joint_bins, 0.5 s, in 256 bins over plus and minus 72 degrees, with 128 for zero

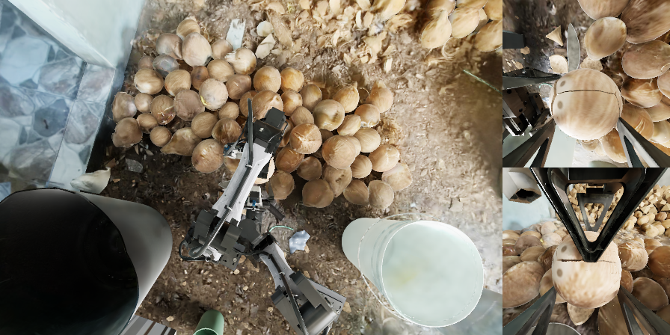R joints 67 120 48 56 46 7, 296 175 215, 92 34 -20, 36 -93 8, 81. L joints 0 115 105 -87 5 -105, 353 194 267, -13 -8 -99, 96 26 -15, 82. Camera 257 184 1045, 9 4 -100, 44 -90 0

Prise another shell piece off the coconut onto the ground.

128 128 128 128 128 128 192 128 127 127 129 128 137 183
